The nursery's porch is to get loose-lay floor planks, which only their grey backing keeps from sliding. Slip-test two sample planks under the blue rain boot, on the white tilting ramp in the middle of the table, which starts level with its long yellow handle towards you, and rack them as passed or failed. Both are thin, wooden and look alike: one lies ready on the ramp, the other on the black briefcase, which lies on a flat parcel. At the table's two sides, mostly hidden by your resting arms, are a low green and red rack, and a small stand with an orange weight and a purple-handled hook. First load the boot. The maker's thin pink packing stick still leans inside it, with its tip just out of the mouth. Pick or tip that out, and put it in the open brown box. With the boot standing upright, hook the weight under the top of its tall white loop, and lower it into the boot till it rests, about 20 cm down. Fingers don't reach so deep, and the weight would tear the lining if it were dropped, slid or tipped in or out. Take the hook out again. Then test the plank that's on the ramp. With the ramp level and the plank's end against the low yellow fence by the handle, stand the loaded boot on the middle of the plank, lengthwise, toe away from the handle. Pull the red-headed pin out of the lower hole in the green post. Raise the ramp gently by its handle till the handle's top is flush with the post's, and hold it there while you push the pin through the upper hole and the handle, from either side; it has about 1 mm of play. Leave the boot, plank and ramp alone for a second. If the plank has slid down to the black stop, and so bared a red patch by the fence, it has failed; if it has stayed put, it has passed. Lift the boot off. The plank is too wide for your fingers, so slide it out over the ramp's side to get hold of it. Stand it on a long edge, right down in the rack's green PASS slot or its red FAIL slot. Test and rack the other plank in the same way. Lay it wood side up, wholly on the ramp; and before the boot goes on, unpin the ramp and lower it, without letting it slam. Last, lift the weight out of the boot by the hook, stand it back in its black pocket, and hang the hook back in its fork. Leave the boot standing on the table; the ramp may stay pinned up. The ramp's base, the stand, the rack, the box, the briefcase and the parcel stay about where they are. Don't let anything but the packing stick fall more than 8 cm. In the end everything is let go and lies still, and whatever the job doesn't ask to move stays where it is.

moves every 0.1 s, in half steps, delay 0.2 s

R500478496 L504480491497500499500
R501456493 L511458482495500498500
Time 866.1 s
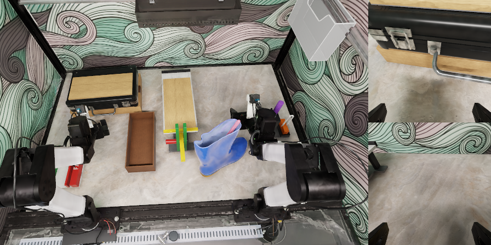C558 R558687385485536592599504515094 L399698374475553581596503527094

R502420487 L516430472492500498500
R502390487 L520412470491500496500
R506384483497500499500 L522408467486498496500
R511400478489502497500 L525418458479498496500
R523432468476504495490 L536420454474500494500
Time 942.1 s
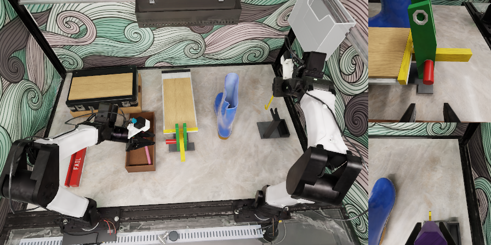C558 R585658388499573568600498504020 L471685347590544506507499400031

R496522493506492506490
R492516486506492506490
R493514479503494505490
R492510477503494505490
R492508477501494506490
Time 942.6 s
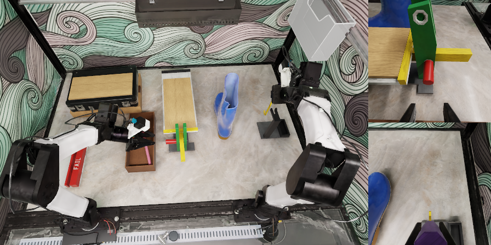C558 R587666387499573568600498504020 L471685347590544506507499400031

R492512477501492506490
R491514480499492507490
R488512484499492507490
R489508488499492507490
R488508491499494507490
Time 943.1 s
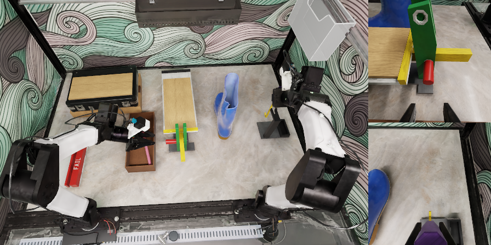C558 R587666384499573569600497504020 L471685347590544506507499400031

R490508490499494507490
R490508490499494507490
R490506490498494505490
R492504493
R494502497
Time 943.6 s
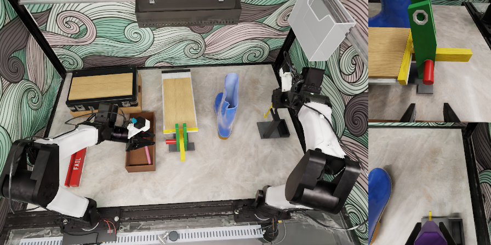C558 R587666384497573569600499505020 L471685347590544506507499400031

R495504496
R500506496
R500506496
R500506496
R501504497
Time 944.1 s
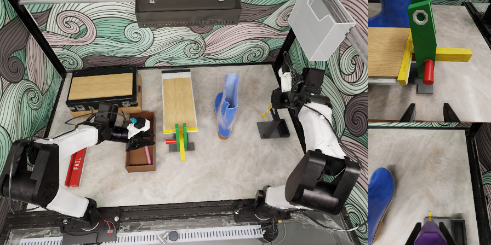C558 R586666384495572569600500507020 L471685347590544506507499400031

hold
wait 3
R502500492
R503502485
R503502477
R501500474
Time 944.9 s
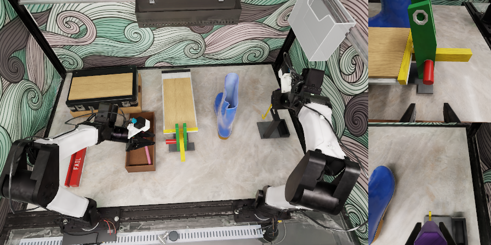C558 R586667383495573568600500507020 L471685347590544506507499400031

R500500475
R498502476
R498504476
R498504476
R498504476
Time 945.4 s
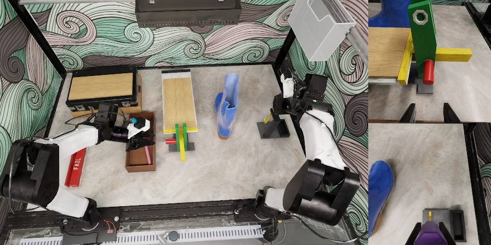C558 R586667377496573568600500506020 L471685347590544506507499400031

R498502476
R496502484
R496502493
R496502498
R497502499
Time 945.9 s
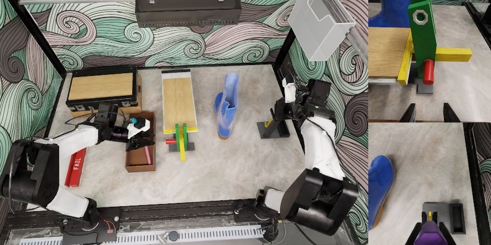C558 R587667373496573568600500506020 L471685347590544506507499400031

R496510500
R497516502
R497518502
R499518503
R500518504
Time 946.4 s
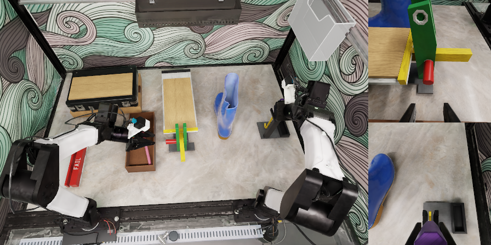C558 R586669372495573568600500507020 L471685347590544506507499400031

R500518504
R500514504
R500508504
R500504504
R500504504
